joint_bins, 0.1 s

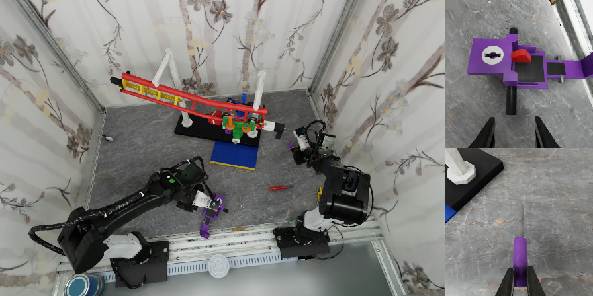R joints -22 86 37 -1 -29 -30, 351 -358 65, 69 24 -69, 33 -95 0, 14. L joints -52 78 53 -49 8 64, 154 75 99, 6 -27 -96, -87 45 -18, 40. Camera -129 -4 961, 50 -3 -86, -10 -99 -2

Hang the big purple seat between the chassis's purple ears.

128 128 128 128 128 128 3 127 130 127 130 128 127 107
